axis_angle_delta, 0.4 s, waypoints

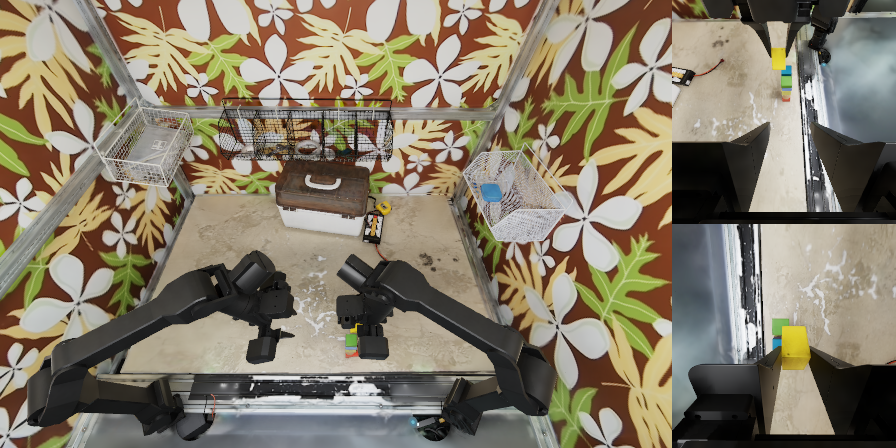R 165 -126 187, 0 19 -98, 100 0 0, 26. L 149 44 238, -1 -60 -80, -100 1 0, 47. Camera -76 -59 881, 63 0 -78, 0 -100 0

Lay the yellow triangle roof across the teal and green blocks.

right position: -0.5 0.3 -0.9; rotation: 0.02 0.75 -0.67 0.3; gripper: 2.1
left position: 0.0 0.0 0.0
